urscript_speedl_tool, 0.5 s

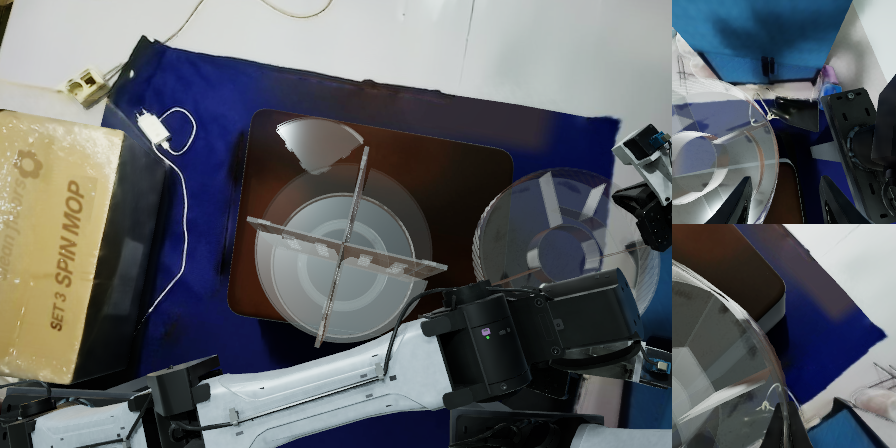R 399 671 149, -28 90 34, 79 1 62, 4. L 265 578 -49, 64 74 -18, -27 0 -96, 50. Camera 835, 0 99 16, 100 0 0

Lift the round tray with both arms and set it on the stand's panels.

speedl(in_tool([0.002, 0.000, -0.001, 0.00, -0.01, 0.01]), a=5) # right
rq_move(255) # right
speedl(in_tool([-0.001, -0.001, 0.007, -0.01, 0.01, 0.01]), a=5) # left
rq_move(121) # left
